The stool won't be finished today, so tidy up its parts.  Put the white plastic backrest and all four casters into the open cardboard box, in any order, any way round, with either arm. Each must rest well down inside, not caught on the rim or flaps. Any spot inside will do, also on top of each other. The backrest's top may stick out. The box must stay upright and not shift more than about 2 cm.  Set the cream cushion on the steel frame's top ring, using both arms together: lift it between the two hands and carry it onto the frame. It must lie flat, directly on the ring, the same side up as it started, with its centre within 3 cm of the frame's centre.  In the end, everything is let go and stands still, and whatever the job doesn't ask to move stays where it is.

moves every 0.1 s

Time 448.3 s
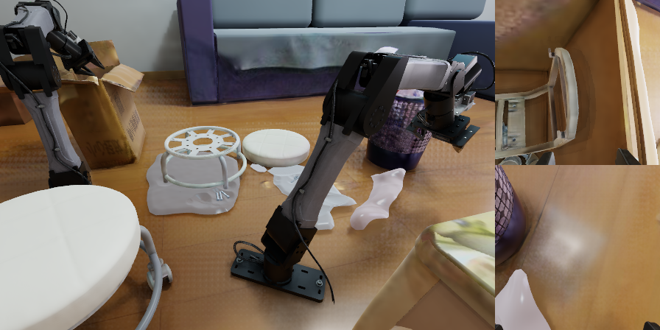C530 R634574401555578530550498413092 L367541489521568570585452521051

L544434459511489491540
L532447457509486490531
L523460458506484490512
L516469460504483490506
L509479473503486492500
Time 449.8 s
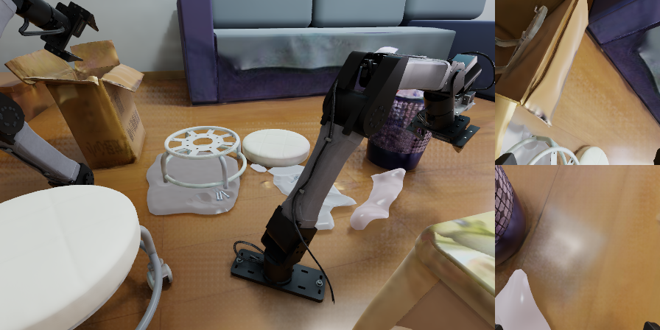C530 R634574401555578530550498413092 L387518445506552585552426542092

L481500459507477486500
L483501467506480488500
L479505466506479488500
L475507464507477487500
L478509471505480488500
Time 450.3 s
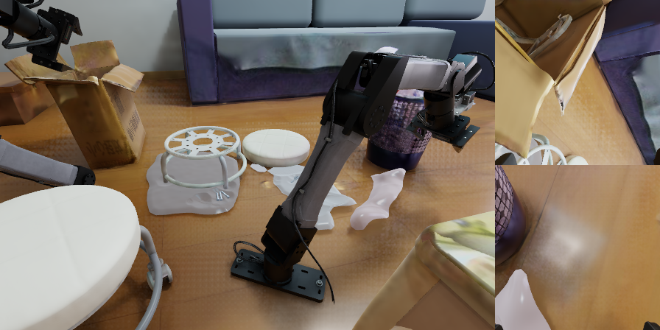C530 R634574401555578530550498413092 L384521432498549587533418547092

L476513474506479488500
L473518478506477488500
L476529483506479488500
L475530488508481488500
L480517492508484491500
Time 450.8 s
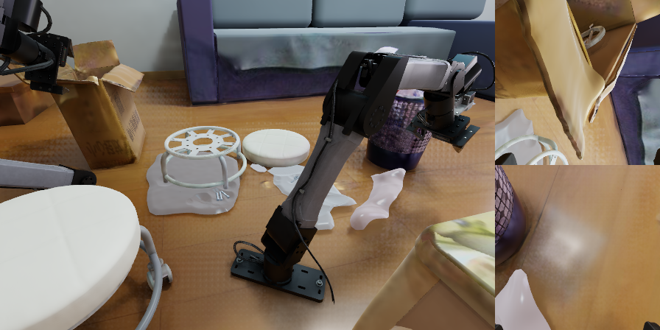C530 R634574401555578530550498413092 L379536425489552585516417553092

L485499496509488492500
L490485499511491494500
L492485500510493495500
L493485500509494496500
L493486499509495496500
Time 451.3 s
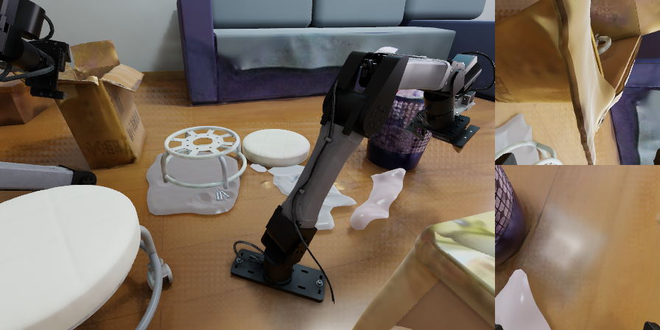C530 R634574401555578530550498413092 L377537424487551585511416553092

L493486499509495496500
L493487499508495496500
L493487499508495496500
L493487499508496497500
L493487499508496497500
L493487499508496497500
L494487499508496497500
L494487499508496497500
L494487499508496497500
L494487499508496497500
L494487499508496497500
L494487499508496497500
L494487499508496497500
L494487499508496497500
L494487499508496497500
L494487499508496497500
L493487499508496497500
L493487499508496497500
L493487499508496497500
L494487499508496497500
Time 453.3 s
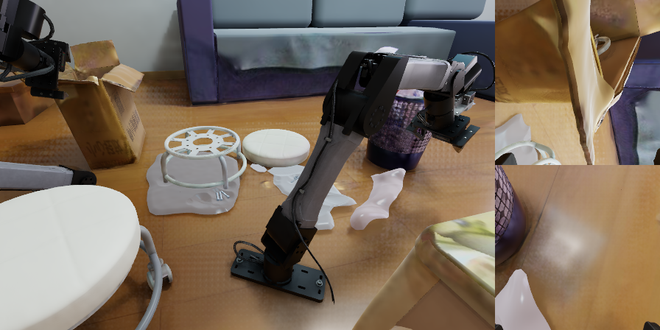C530 R634574401555578530550498413092 L377537425486551585510415552092

L493488501509495496500
L492490502509494496500
L488494508511489493500
L484497513512486492500
L486497521511487491500
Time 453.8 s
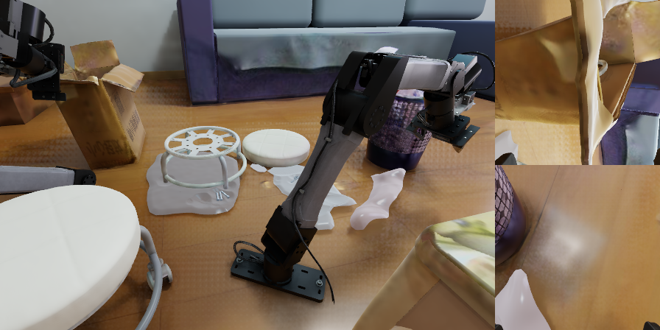C530 R634574401555578530550498413092 L371539427473548584498413549092

L493494527510493492500
L501488529508499493500
L501489528505499495500
L500481521503499495500
L501471513503499494500
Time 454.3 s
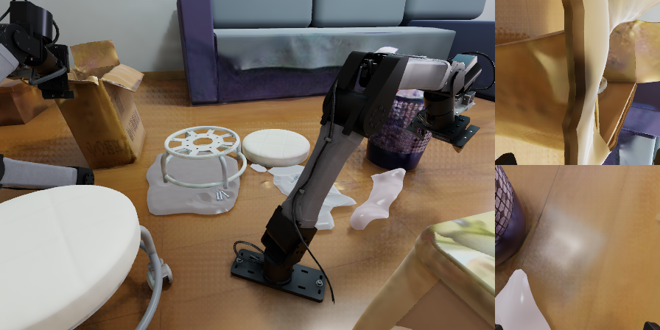C530 R634574401555578530550498413092 L369539435470550581490413549092

L499457507505499492500
L499456503503500491500
L498463504500501490500
L500466507498504490500
L502470512497506492500
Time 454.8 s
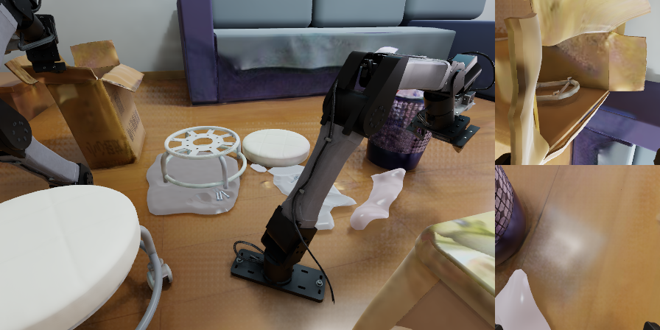C530 R634574401555578530550498413092 L365523439470552580479414547092

L503470515497508494500
L503474519498509496500
L501475522498509497500
L500481525498508497500
L499484527499508498500
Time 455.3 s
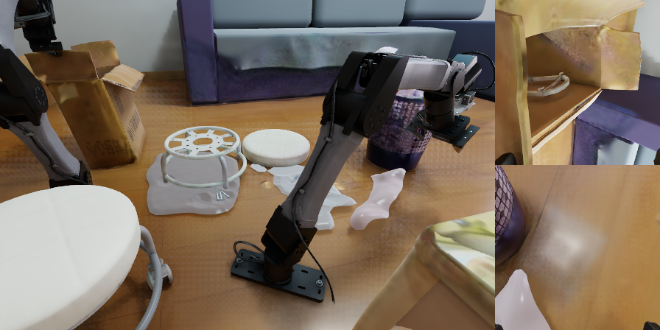C530 R634574401555578530550498413092 L362515449476558578477419554092

L498490528499506498500
L497495528498505498500
L498498525499504498500
L498500524500504498500
L499502519501503499500
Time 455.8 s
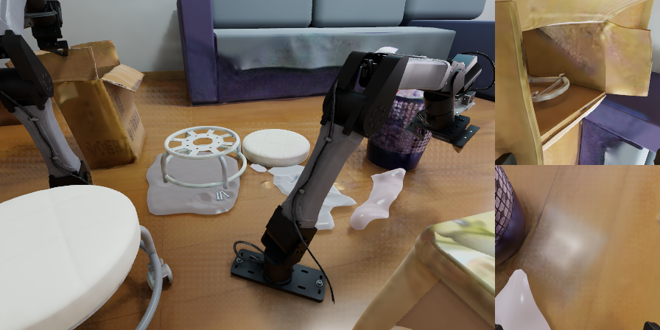C530 R634574401555578530550498413092 L360517461480565574477424560092

L499499518502503499500
L500494512504503500500
L500491509505502500500
L504483501507502501460
L507477494509501502460
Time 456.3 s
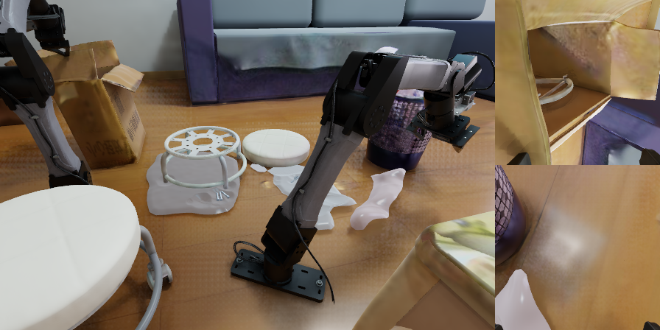C530 R634574401555578530550498413092 L359519463481566572476425562073

L512468490512500504460
L518459487516499506460
L525456497520499507460
L526456508523498508477
L518465514520496507495
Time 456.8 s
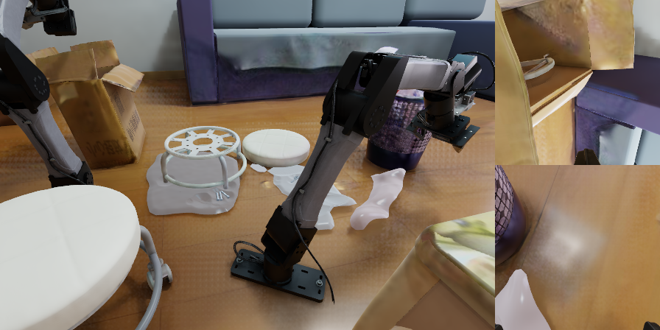C530 R634574401555578530550498413092 L371511462482555581485417554000

L516477521517494505500
L518482525517494504500
L524485526517495503500
L514480517516494501500
L513481512516493501500
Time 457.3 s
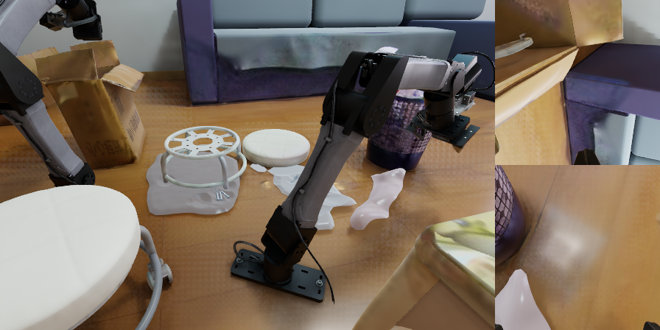C530 R634574401555578530550498413092 L382513472482548586492412548000

L517487512515493501500
L527499514513495501500
L518494510512495500500
L514494507512493500500
L516497506512493500500
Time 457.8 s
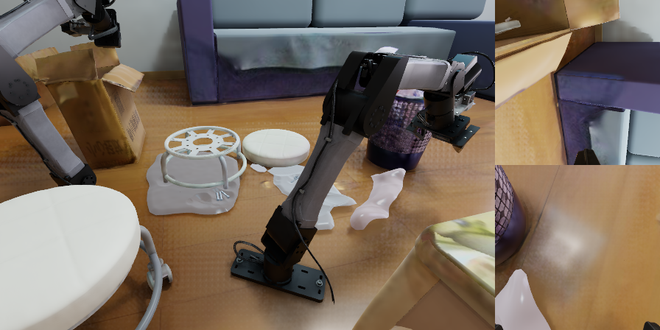C530 R634574401555578530550498413092 L394518477479541589496409541000

L524508506509494501500
L516503504508495500500
L513503502509493501500
L514510502508493503500
L522521501506494504500
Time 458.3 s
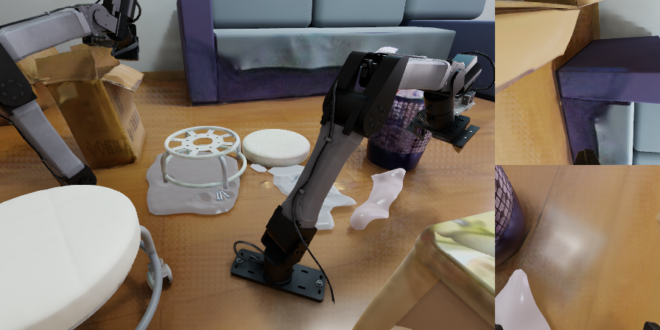C530 R634574401555578530550498413092 L403525478476538590501408539000

L514512500506494502500
L509513499507493504500
L508519498506492506500
L511529496504492509500
L506515496505493506500
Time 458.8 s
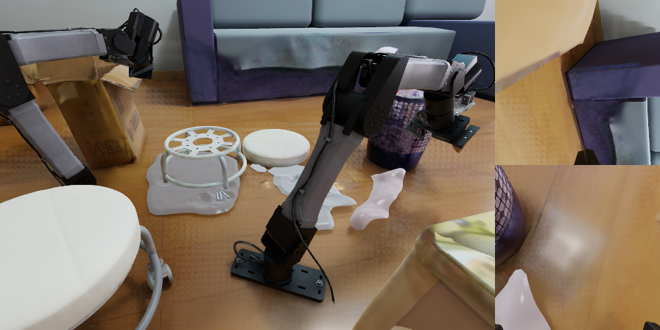C530 R634574401555578530550498413092 L412538477471535589510409539000

L500516496504492508500
L495522494503491511500
L495526493502491513500
L490530493499491517500
L485529493499490518500
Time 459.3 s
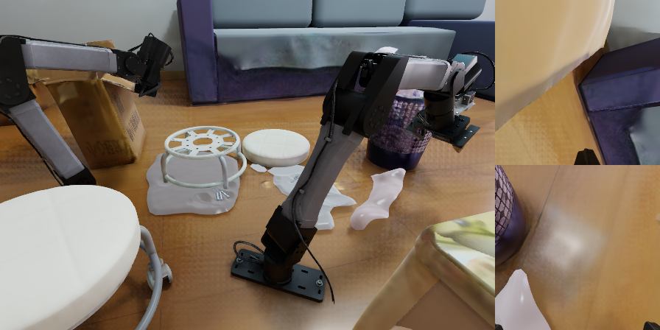C530 R634574401555578530550498413092 L412551474460531586522412542000

L485522494499491516500
L482523494497492517500
L479524494496492518500
L480519495496493515500
L475514495496493514500
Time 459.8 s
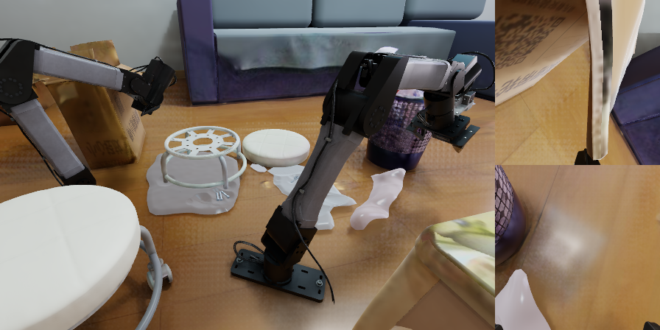C530 R634574401555578530550498413092 L407563472450528582536421549000

L469508495497493514500
L462500492499493513500
L461487489502495510500
L469466490506496506500
L478458492507497504500
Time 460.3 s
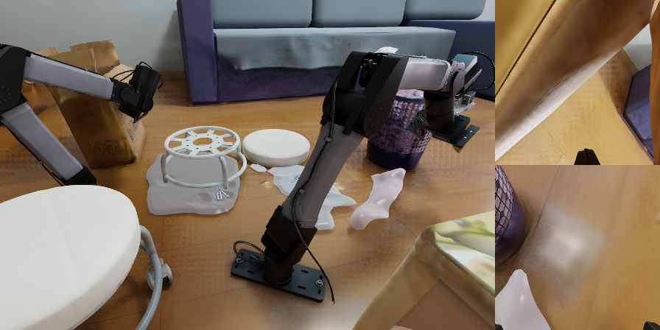C530 R634574401555578530550498413092 L396565470443524578544428554000

L491456495505497503500
L497455497503497503500
L502450498502497501500
L503450497500497501500
L503454496498497501500
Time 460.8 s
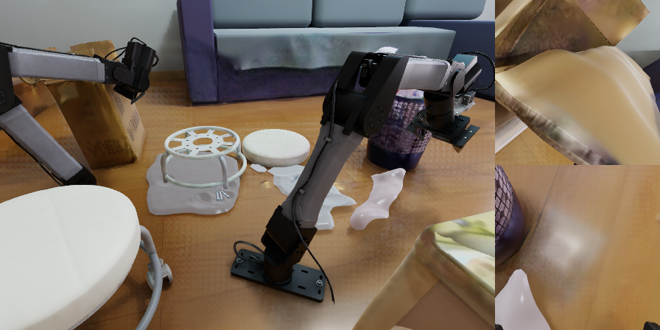C530 R634574401555578530550498413092 L397547470443520580543425550000

L502460495496497501500
L495463492495497501500
L490464490495497501500
L484467488495497501500
L481470488495498501500
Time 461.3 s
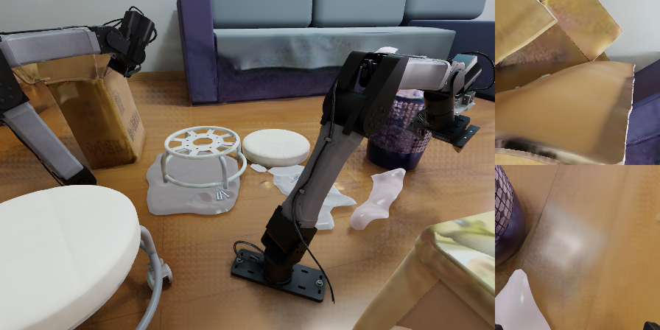C530 R634574401555578530550498413092 L397530469443523579541425552000

L478477489494498501500
L474481490494499500500
L473483489495499500500
L473483488495500500500
L477482486497501499500
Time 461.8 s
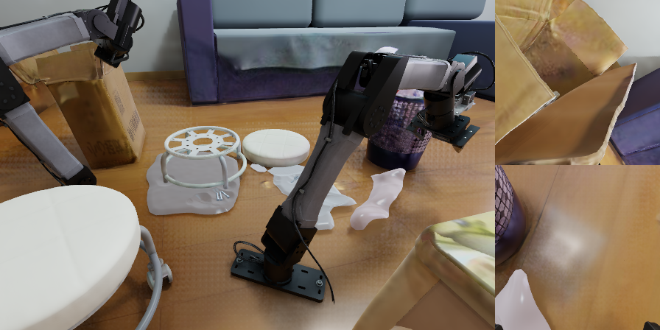C530 R634574401555578530550498413092 L390525468441527576540428556000

L480482486
L488486489
L494490492
L507492497499501500500
L515493500
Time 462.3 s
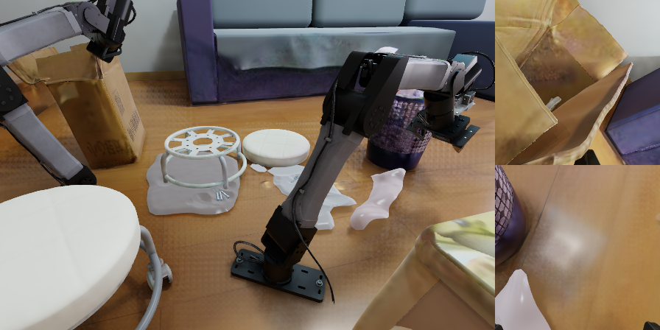C530 R634574401555578530550498413092 L387521466443529577540428557000

L518495502499499499500
L515499501
L509498498500496501500
L506496495501496501500
L504494495502496501500
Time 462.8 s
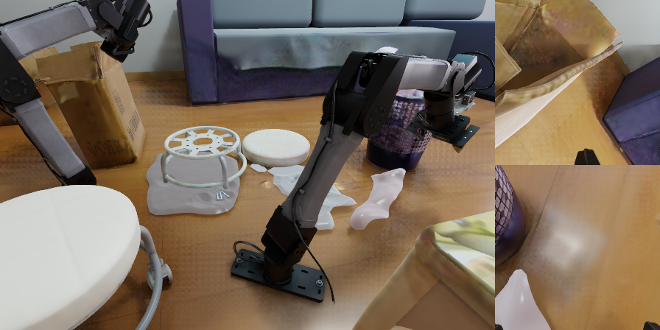C530 R634574401555578530550498413092 L396522469445531578541429557000

L502493496502496501500
L501494496502496501500
L500494496502496501500
L501494495502496502500
L501494496502496502500
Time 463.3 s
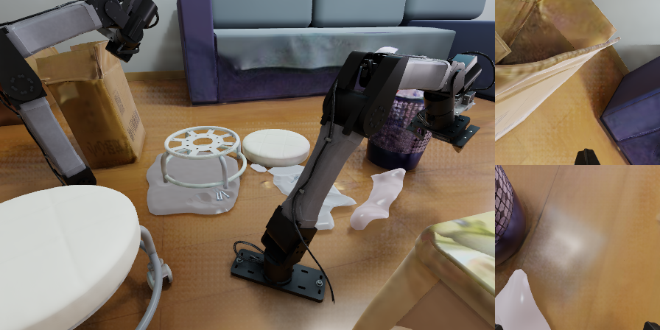C530 R634574401555578530550498413092 L399522469445531578540428557000

L499494496501497502500
L496493495501497502500
L494493494502497502500
L494493495502497502500
L494493495502497502500
L495493495502497502500
L495493495502497502500
L495493495502497501500
L494493495502497501500
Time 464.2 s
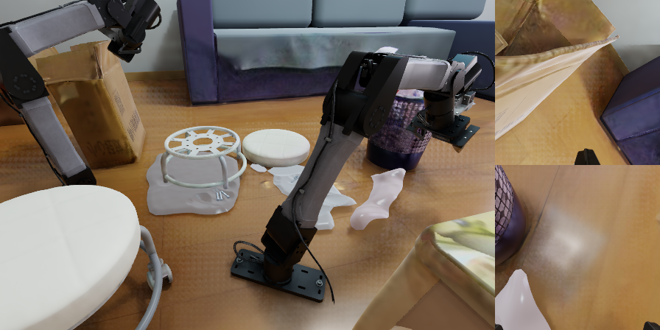C530 R634574401555578530550498413092 L400523469445531577540429557000

L494493495502497501500
L494493495501497502500
L495493495501497502500
L494493495501497502500
L495494496501497502500
L495494496501497502500
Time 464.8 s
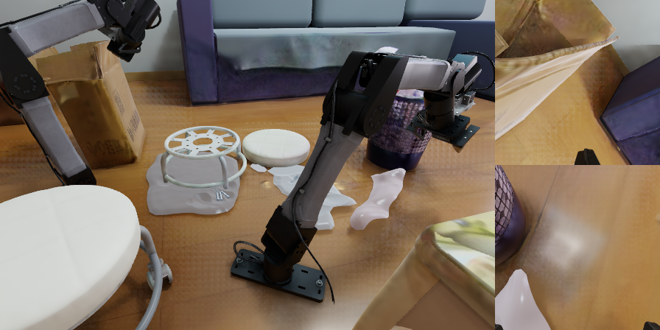C530 R634574401555578530550498413092 L400522469444531577540429557000

L495494496502497502500
L495494496502497502500
L495494496502497502500
L495494496502497501500
L495494496502497502500
L496495496
L496495496
L496496496
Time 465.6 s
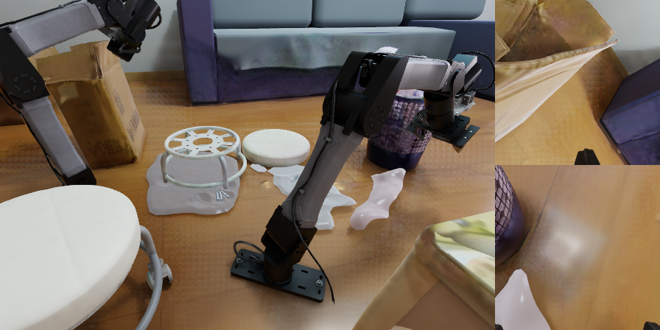C530 R634574401555578530550498413092 L400522469443530577540429557000

L496496497
L496496497
L496496497
L497496497
L496496497
L496496497
L497496497
L497496497
L496496497
L497496497
L497496497
L497496497
L497496497
L497496497
L497497497
L497497498
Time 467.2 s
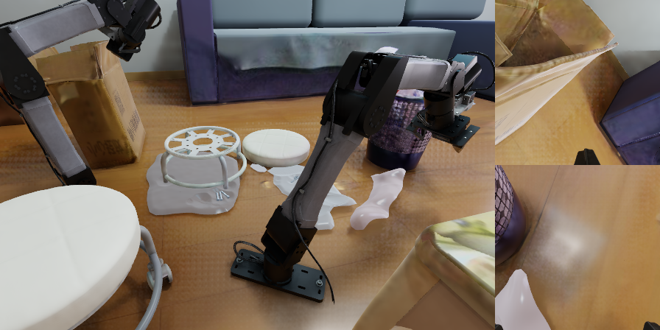C530 R634574401555578530550498413092 L399521468442529576540428557000

L498498498
L499498499
L499498499
L501500501499501500500
L503502503
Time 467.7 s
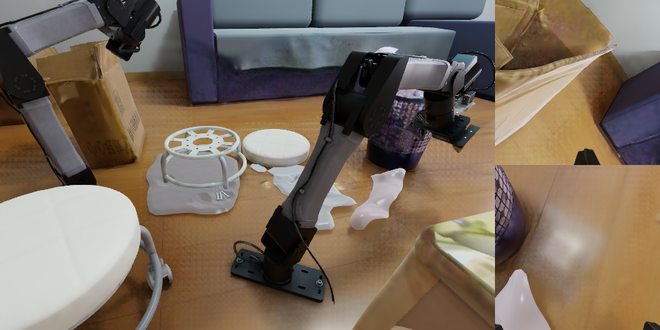C530 R634574401555578530550498413092 L399521468442528576540428557000

L513507513494505501500
L522513522491509501500
R499499502 L530519529488513502500
R497498503 L534523532486515502500
R496498504501499500500 L536520533487516501500
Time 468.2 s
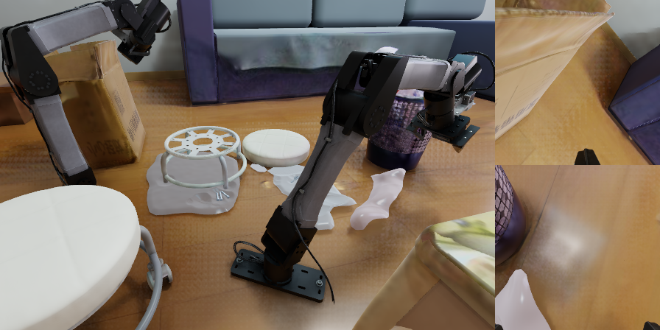C530 R634574401555578530550498413092 L407526475447534577549437561000

R491494510502498500500 L537519534489517500500
R486490515503496501500 L537520534489518500500
R481486520504495501500 L537520534489518499500
R473482527506493502500 L538519535490519499500
R467476531507492503500 L539520534491519499500
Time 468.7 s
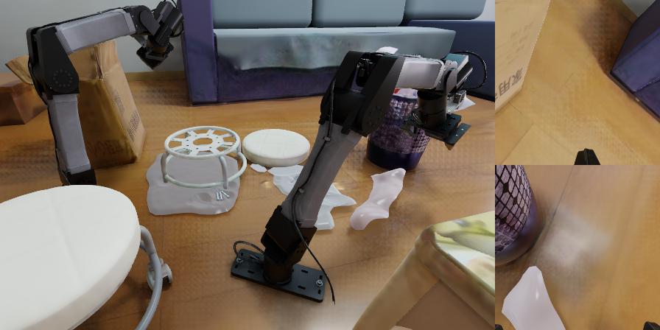C530 R631574406553578533553499415092 L418533485458543580560448560000

R464471532509491503500 L538520533491519500500
R462467533510491503500 L539519534492520500500
R462466533511492503500 L539519534493520500500
R462467533510492503500 L538519533494520499500
R461470534510492504500 L539518533495521499500
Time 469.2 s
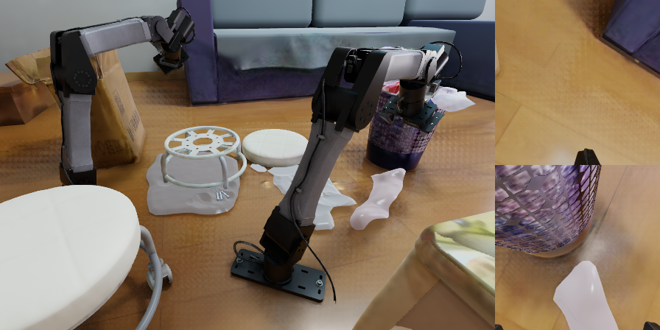C530 R619569420545577545563509423092 L431544496472553580575460552000

R461472534510492505500 L540518532496521499500
R461474533510492506500 L540517532496522499500
R461475533511493507500 L540517531497522499500
R460477533511493507500 L540517531497522499500
R460480534510493508500 L540517531498522499500
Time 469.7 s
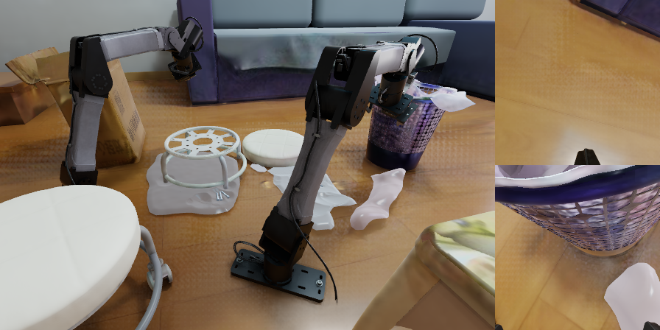C530 R606566433535575556569520430092 L443553504487559580586468539000

R460481535510493508500 L540516530499522499500
R461482536510493508500 L539517529500523498500
R462488536509493509500 L539516528500523498500
R473493526507496507500 L530507523502518497500
R475497528507496508500 L531506522502518497500
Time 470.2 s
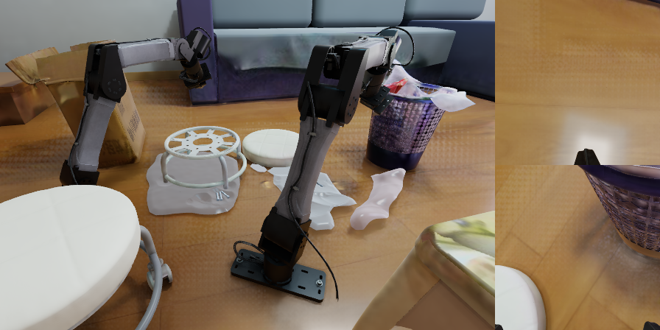C530 R594561444525572565572531438092 L454563511500564577594473522000

R474502531506496509500 L532507522503519497500
R470504538507496510500 L536511526503521497500
R476504534506496508500 L528510521503517497500
R477508535506497510500 L529511521503518497500
R478510535506498511500 L530509520504520497500
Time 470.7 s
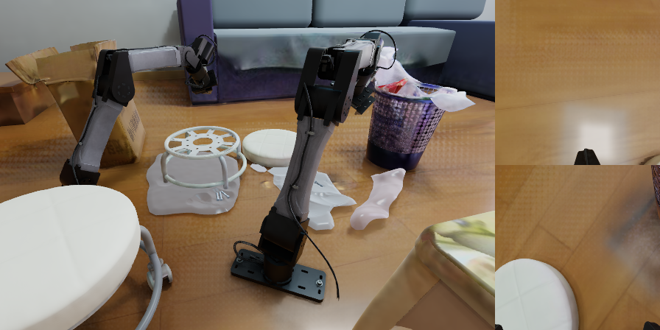C530 R584563454515571569571541443092 L462569515511565575597476507000

R474511540507498512500 L535511523505522496500
R471517542506500514500 L536516524505523497500
R470520543506501516500 L537518523505524497500
R474520540505503516500 L536514521506524497500
R481524538504506518500 L536513520507525496500
